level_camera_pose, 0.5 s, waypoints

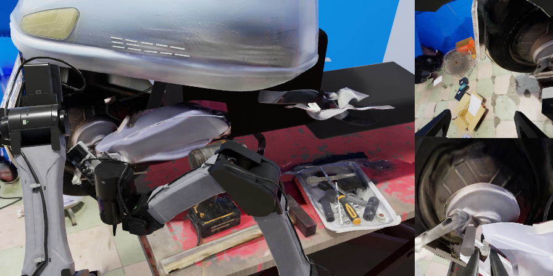R -243 638 852, -29 0 96, 78 -58 23, 14. L -347 481 718, -54 53 66, 83 46 31, 79. Camera 884, 0 56 83, 100 0 0
R439660463471500596578442523014 L413620429446553566583546531079

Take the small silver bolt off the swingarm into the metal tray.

R439659464471499596579443523008 L413620430446553565583546532079
